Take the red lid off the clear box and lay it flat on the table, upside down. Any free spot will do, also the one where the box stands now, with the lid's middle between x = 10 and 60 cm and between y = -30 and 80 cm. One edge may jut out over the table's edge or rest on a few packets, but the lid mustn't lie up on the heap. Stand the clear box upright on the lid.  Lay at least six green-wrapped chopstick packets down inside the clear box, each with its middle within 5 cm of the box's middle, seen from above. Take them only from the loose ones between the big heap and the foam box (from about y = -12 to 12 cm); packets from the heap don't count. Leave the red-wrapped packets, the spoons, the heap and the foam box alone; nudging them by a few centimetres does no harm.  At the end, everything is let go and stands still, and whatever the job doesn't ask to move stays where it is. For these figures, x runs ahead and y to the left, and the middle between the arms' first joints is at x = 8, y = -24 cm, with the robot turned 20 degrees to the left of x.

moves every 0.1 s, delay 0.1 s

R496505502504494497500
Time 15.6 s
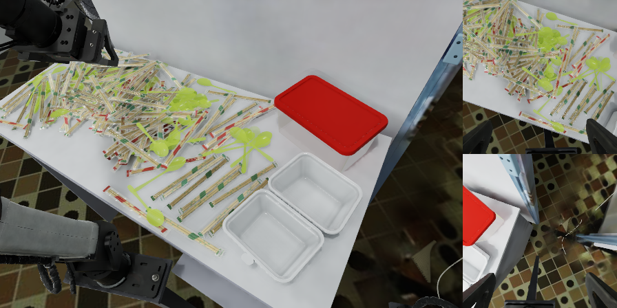C553 R605567321509588547598500480094 L432567356510588547598500479094

R491510504508489493500
R482517508516478486488
R475513514526469480488
R472510520533462477486
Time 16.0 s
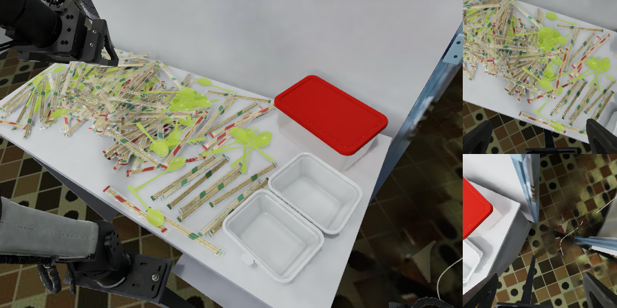C553 R603576319508587549599496491086 L432567356510588547598500479094

R472506527536459476492
R471504532538458475488
R468503534538456474491
R466500532539455474487
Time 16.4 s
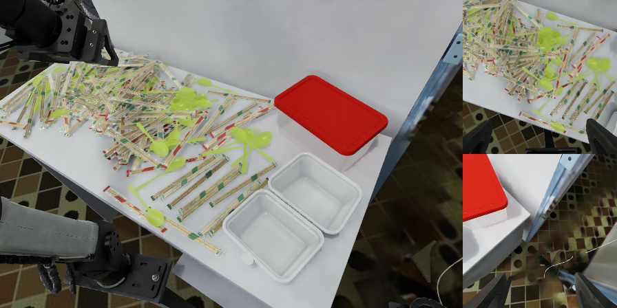C553 R595589321502572570594475523070 L432567356510588547598500479094

R465497531540455473491
R463496528541454473488
R462495525541454473492
R461494523542454473488
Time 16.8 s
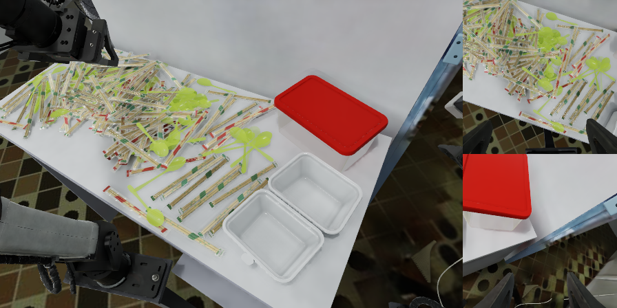C553 R586600328483553583571449548054 L432567356510588547598500479094

R461495521542454473491
R464497518539457475488
R466496514537460477492
R473488510533468482495
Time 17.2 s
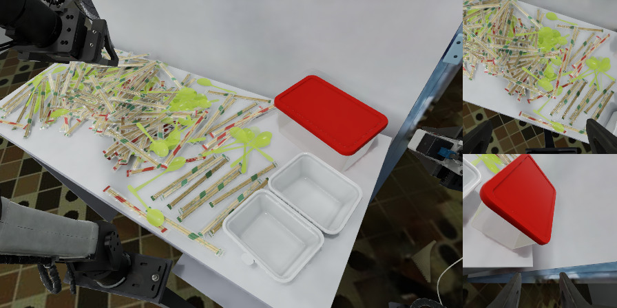C553 R577609333457537583538424553038 L432567356510588547598500479094

R478482506529474485500
R483481502522482490500
R487484499515488494500
R489488498510491497500
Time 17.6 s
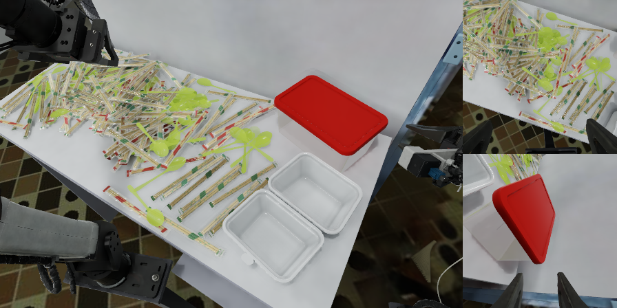C553 R573608336445527579517411541036 L432567356510588547598500479094

R490492497506493499500
R491495497504494500500
R491496496503494501500
R493498497502495501500
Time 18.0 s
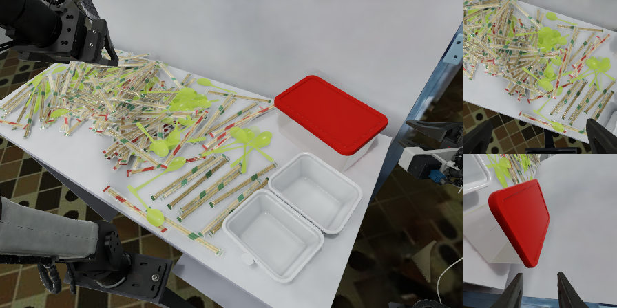C553 R572606336444524579513408537036 L432567356510588547598500479094

R495499498500497501500
R498500499
hold
hold
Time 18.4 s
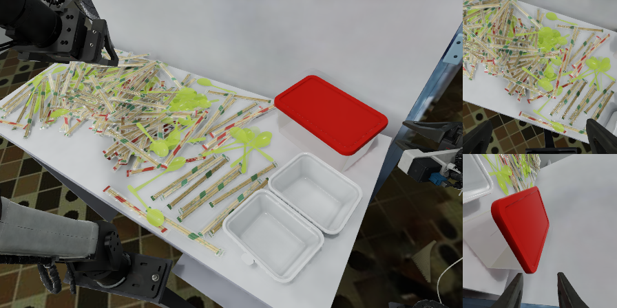C553 R570605336440522577512407536036 L432567356510588547598500479094

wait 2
R499505501502500498500
R498509502506500497500
R494517504511499493500
R492521505517498490500
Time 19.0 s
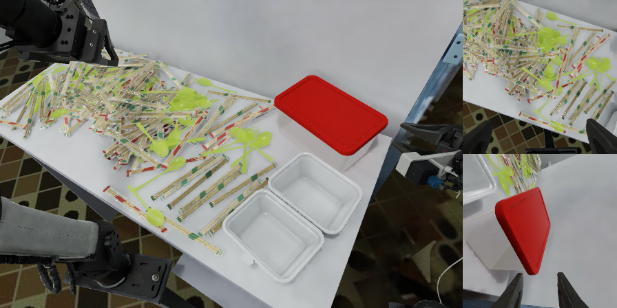C553 R569608335439522576511407535036 L432567356510588547598500479094

R492516509522498488500
R495510513527500486500
R495498517527502487500
R494490520525503488500
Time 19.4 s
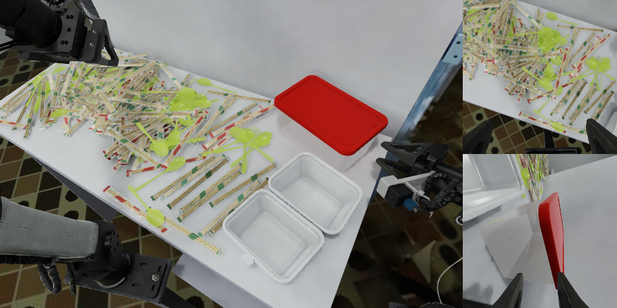C553 R565620335436520574504404528036 L432567356510588547598500479094

R494482523521505491500
R495482525515507494500
R498485524511507496500
R502487522508508498500
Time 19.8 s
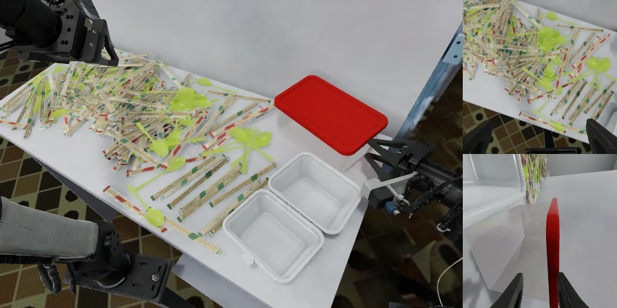C553 R560620339436514576496401514036 L432567356510588547598500479094

R506487517505507499500
R506484513504506500500
R506475511503505500500
R505467509503505500500
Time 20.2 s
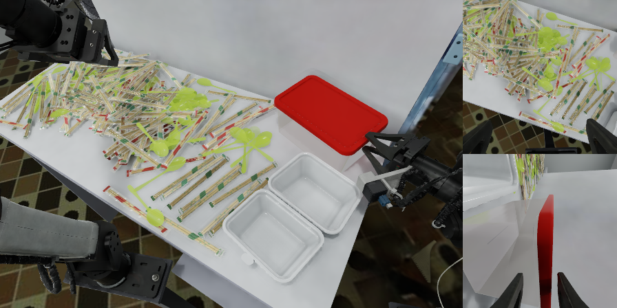C553 R560618342438512577495401511036 L432567356510588547598500479094

R503466511502505500500
R501474514500504501500
R499488516497504501500
R499494516497505501500
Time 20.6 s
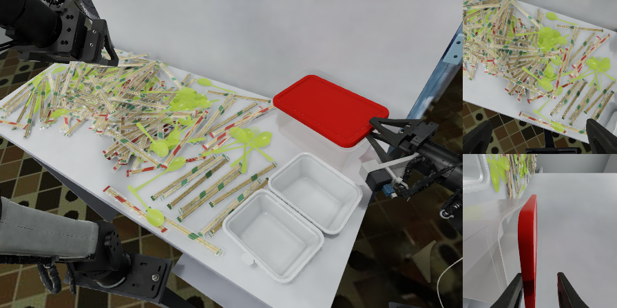C553 R559608343438509578494400506036 L432567356510588547598500479094

R501494513498505501500
R504492511500505501500
R506491511501505501464
R506490510502505501464
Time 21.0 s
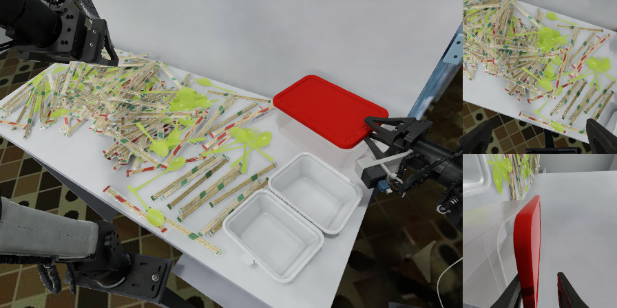C553 R557610344438512577494401510025 L432567356510588547598500479094

R506489510502504501486
R505489510502504501489
R504490508502504501489
R503493505501503501489
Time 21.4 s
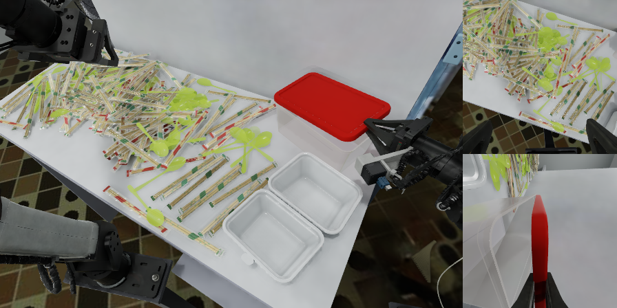C553 R558609346440512579494401510011 L432567356510588547598500479094

R501484501501502504490
R499473499501500508490
R500465496495500517490 L509505504500503500500
R502465495488500525490 L519509509500505499500
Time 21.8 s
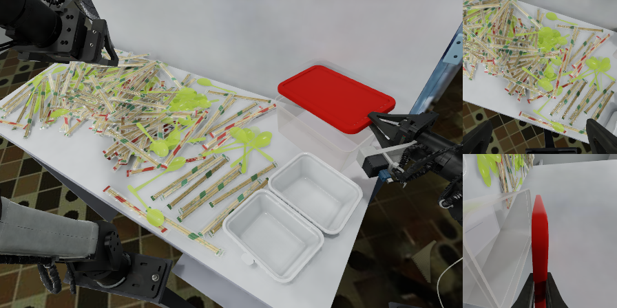C553 R559604347442508581499400510011 L433567356510588547598500479094

R506472493478499534490 L535518518501510499490
R508478492471497540490 L547524525502513498490
R512484491464496545490 L554528531502514498487
R511485489461495549490 L555527535504513497492
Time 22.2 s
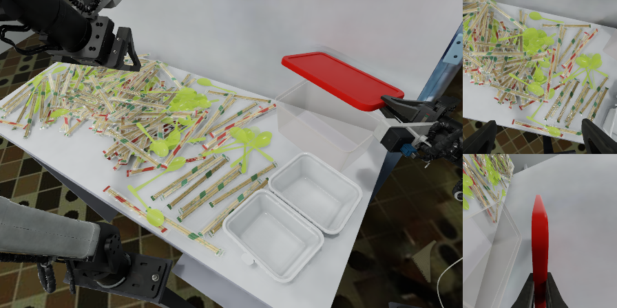C553 R561593346442503581530408525012 L444573359517588543594498466083

R510486488459494551490 L556525537505513497489
R509487487458494552490 L556524536505514496492
R510488487456494552490 L557523536505514496489
R510489487456494553490 L559525535505515495492
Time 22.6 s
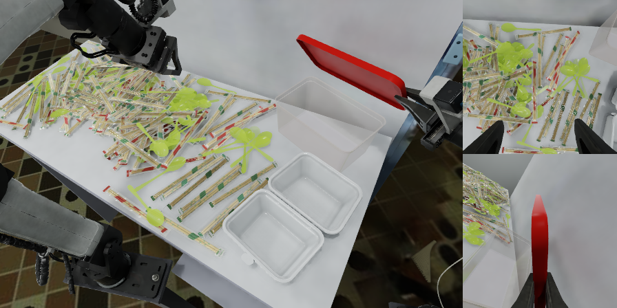C553 R566587343440502580567447552012 L461583368525588541587498451069

R510490487456495552490 L562525533504516495489
R510492486455495552490 L564525531504518494492
R510493485455495551490 L565523531504519494489
R511493485455495551490 L566517533506520493492
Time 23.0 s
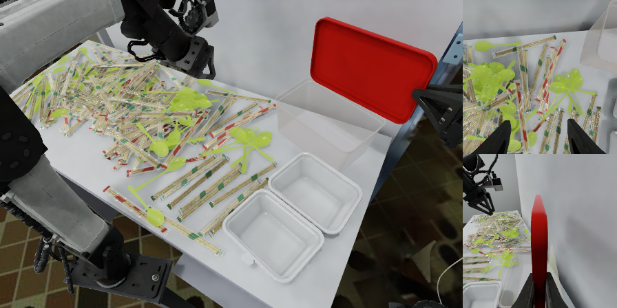C553 R571584341439503579579510561012 L478595377531588536580496439055

R511495485454495551490 L568512532507520492488
R511497485454495550490 L569511528507519492491
R510497484454495550490 L569513515506516493495
R510497483454494550490 L569515504504513493500
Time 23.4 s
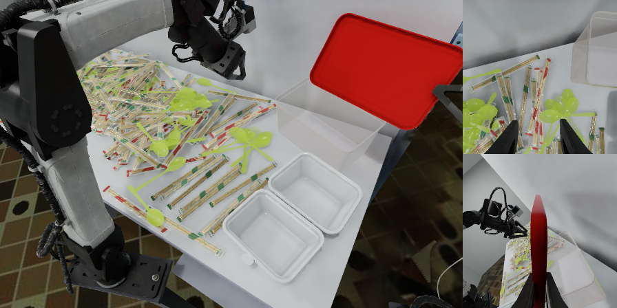C553 R577582338437505578559568543012 L496604386539586532568496427042

R508498484457494546490 L564513493503509494500
R507498485460494543490 L560511490503505494500
R503499487469494533490 L545505493503502495500
R501501489477495526490 L533502498503499496500
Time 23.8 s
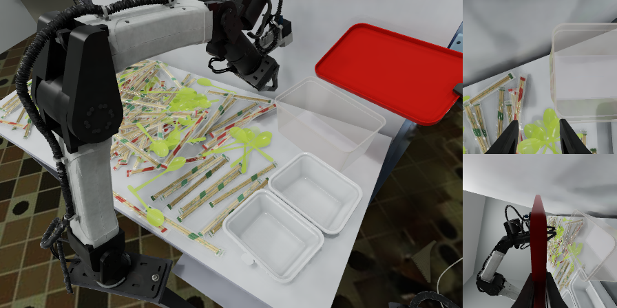C553 R581580335435507576521597510012 L515610381545585528560495420041

R499502491486495516490 L518500505502498497500
R498502493492495510490 L510499508502497498500
R498502495496496505490 L507498509502498498500
R499501496498496503490 L506496508503498498500
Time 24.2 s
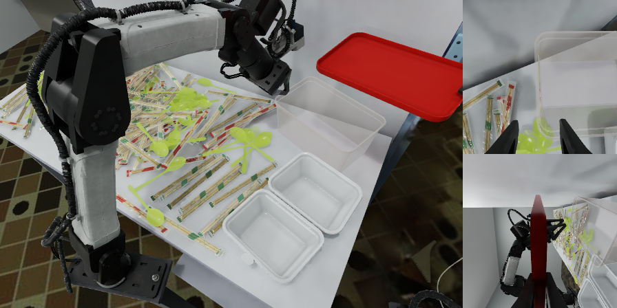C553 R581580333433507574505600495011 L519612380546584528560494420041

R499501496499496502490 L506497507502499498500
R499500496500496501490 L506497507502499498500
R500500497500497501490 L506498505
L504499503
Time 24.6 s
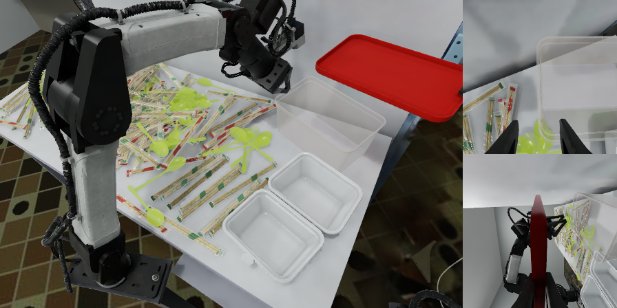C553 R581580332432507573503600494012 L520611381546584529560495420041

R500502500 L502499501
hold
hold
hold
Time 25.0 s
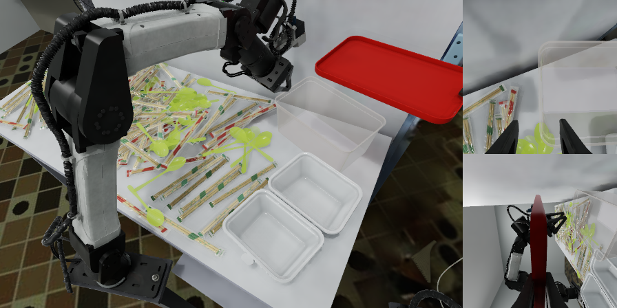C553 R581580332430506571502600493012 L521611382547583530561495421041

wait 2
L504505501
L508510503
L514518505
L518523506500499500500
